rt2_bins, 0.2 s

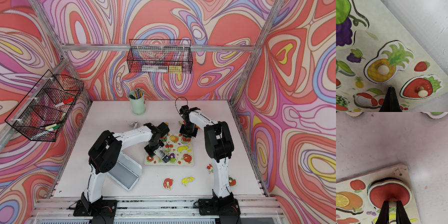R 385 -180 34, -1 0 -100, -34 -94 0, 12. L 286 24 24, 1 -1 -100, -66 75 -1, 0. Camera -127 -48 895, 65 -1 -76, -1 -100 0

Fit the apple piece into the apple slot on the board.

0 129 129 128 128 128 128 255 128 128 128 128 128 128 255
